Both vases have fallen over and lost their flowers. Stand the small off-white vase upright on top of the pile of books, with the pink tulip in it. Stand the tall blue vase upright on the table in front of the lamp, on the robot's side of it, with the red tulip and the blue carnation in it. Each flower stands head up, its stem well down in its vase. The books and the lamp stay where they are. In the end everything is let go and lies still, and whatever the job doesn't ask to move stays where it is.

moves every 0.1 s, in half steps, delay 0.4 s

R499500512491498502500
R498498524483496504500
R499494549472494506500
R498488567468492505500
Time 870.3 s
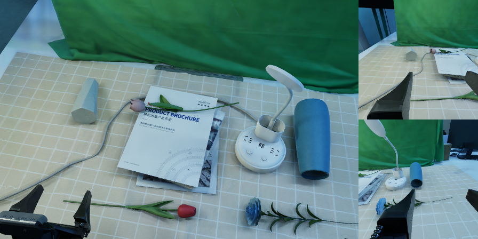C556 R591650281521522595597507477100 L440652309513521597599496488100

R497490582468492505500
R497494590468492505500
R496496577475494502500
R496502577477494501500
R495508581475494500500
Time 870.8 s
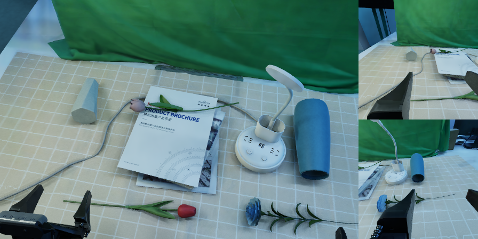C556 R591651288517541590597507478100 L440652309513521597599496488100

R496510587473494502500
R496514587473496500500
R494522585473496500500
R492528584473498502500
R497522557482498500500
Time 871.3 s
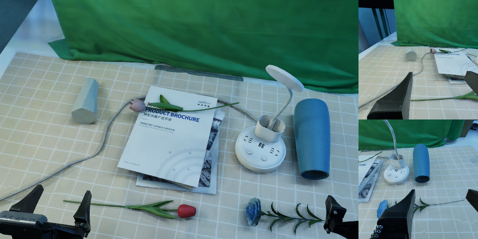C556 R590651304512559580598506481100 L440652309513521597599496488100

R496520552484498498500
R496522552484498498500
R495524554484498498500
R497522549486498499500
R497516530490500498500
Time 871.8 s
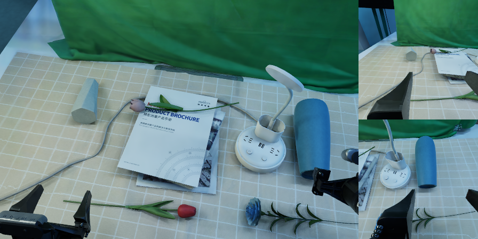C556 R589656320510572569598504482100 L440652309513521597599496488100

R499516522492500498500
R500518518492500498500
R502518519494498499500
R502518519
R500516516496498499500
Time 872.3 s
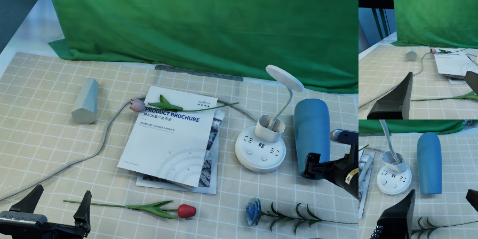C556 R588659329509577563598503482100 L440652309513521597599496488100

R500514516
R500510518498500500500
R500508518
R501506515
R500504508
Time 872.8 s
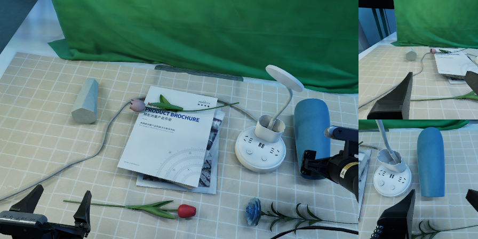C556 R588663332509580559598502482100 L440652309513521597599496488100

R501500506
R501500506
R501500506
R501500506
R501498506
